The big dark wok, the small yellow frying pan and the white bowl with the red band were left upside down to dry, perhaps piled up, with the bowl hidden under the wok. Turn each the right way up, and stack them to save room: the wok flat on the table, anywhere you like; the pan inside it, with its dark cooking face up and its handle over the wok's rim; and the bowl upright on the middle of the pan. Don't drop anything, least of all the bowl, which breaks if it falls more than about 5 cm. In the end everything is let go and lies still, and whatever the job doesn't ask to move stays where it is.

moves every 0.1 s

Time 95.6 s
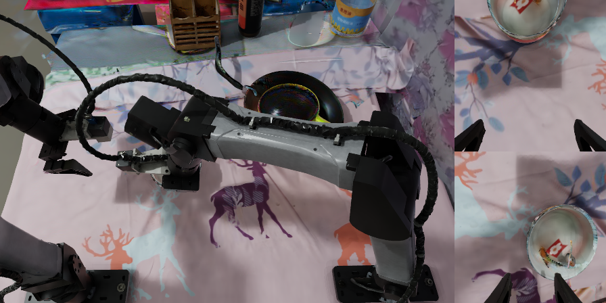C561 R473652318474596514498485599046 L426653332543590501499502400094

R494511501505498499500 L490496494498499503500
R495508502505499499500 L493497494498499503500
R495506502504500499500 L495499495498500502500
R495504503504500500500 L496500494498500502500
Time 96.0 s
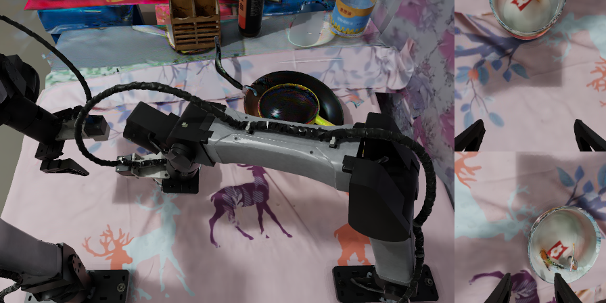C561 R472654318475596515497484599046 L425652332542591501500502400094

R496504503503500500500 L496500495
R496504503503500500500 L496500495
R496504502 L497500496
R497504502 L498500497
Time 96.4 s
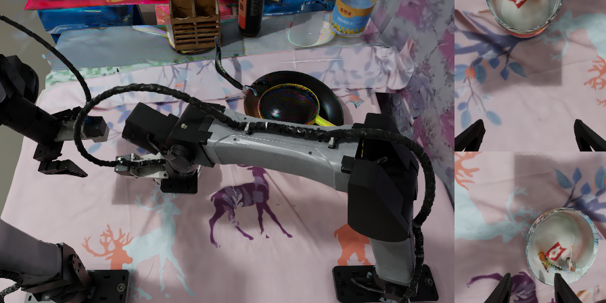C561 R472654319474595516497482598046 L424652331541591500500500400094

R498504501 L499500498
hold
hold
hold
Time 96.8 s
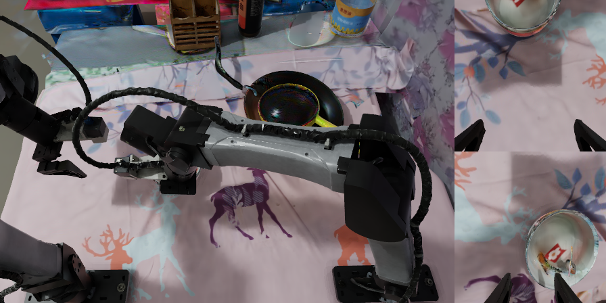C561 R471655319475595518497481598046 L424652331540592500500500400094

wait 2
R501507501
R501514502
R500522504
R497523506
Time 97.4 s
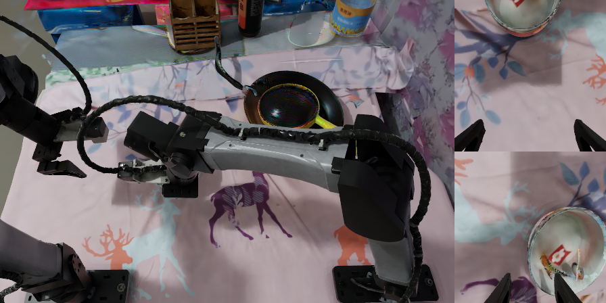C561 R472660319476596517496481598046 L424652331540592500500500400094

R496518507
R495514506
R494510506
R494509506
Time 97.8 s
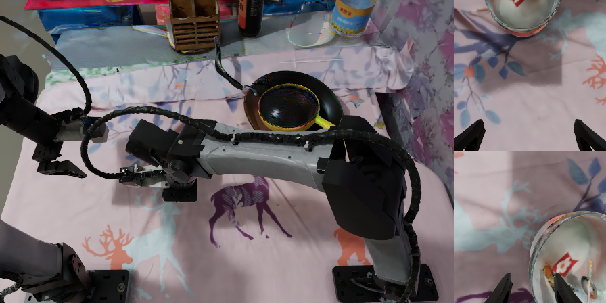C561 R471665319476595517495481598046 L424652331540592500500500400094

R496510506
R498507505
R499507505
R498506505
